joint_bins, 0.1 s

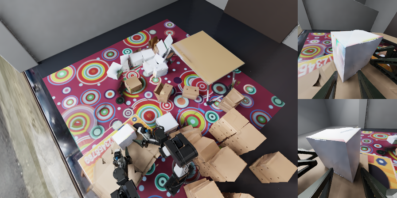R joints -16 100 15 67 -41 -5, 357 -129 274, 87 44 -22, 43 -90 -12, 65. L joints -13 105 18 74 25 -3, 355 -11 276, 77 -61 -20, -59 -79 15, 48. Camera 85 36 1260, 35 -37 -86, -72 -69 0

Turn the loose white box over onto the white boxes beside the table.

128 128 128 128 128 128 177 132 127 131 123 135 129 134
